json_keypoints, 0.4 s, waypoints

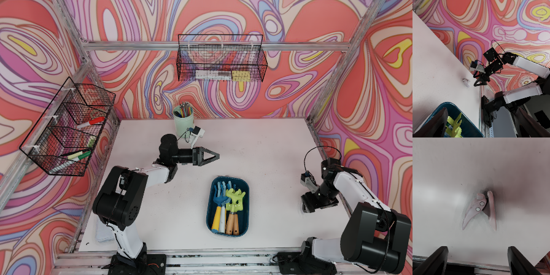R 187 -376 65, -5 -2 -100, 21 -98 1, 71. L 333 18 226, 1 -100 -1, -63 -1 78, 81. Camera -116 61 887, 63 -1 -77, -1 -100 0
{"right": {"points": [193.0, -373.5, 185.3, 177.6, -331.5, 65.1, 196.3, -420.3, 65.9]}, "left": {"points": [331.7, 137.7, 227.0, 300.9, 17.3, 265.6, 364.1, 18.1, 187.1]}}

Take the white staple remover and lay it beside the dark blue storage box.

{"right": {"points": [187.8, -371.6, 216.3, 168.0, -328.0, 97.1, 186.9, -417.6, 96.4]}, "left": {"points": [331.8, 137.7, 227.1, 300.6, 17.3, 266.3, 364.5, 18.1, 186.8]}}
